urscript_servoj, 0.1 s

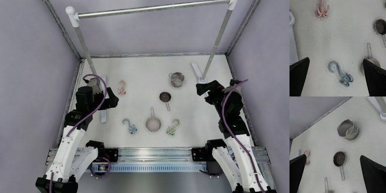R joints 5 32 36 -16 0 42, 270 -257 267, 97 9 -22, -8 -75 -65, 92. L joints -11 43 47 -37 6 -19, 244 232 222, 79 -26 -55, -7 -94 34, 91. Camera -164 15 973, 49 4 -87, 0 -100 -4
servoj([0.0956, 0.5533, 0.6288, -0.2730, 0.0074, 0.7288]) # right
rq_move(0) # right
servoj([-0.1847, 0.7543, 0.8213, -0.6482, 0.1027, -0.3351]) # left
rq_move(1) # left

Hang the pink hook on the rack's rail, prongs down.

servoj([0.1463, 0.5712, 0.6233, -0.2396, 0.0743, 0.7569]) # right
rq_move(110) # right
